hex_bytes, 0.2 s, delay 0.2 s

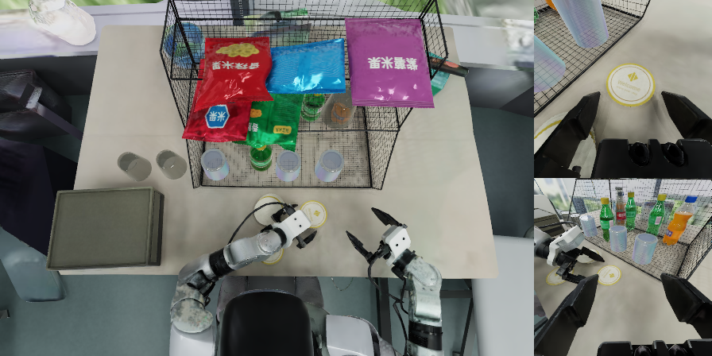R 224 727 84, -60 34 72, 77 1 64, 81. L 97 822 105, 66 59 46, 57 0 -82, 81. Camera 843, -1 96 26, 100 1 0

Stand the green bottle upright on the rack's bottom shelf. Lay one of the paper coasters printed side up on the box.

8008008008008008000017957E084280080080000C
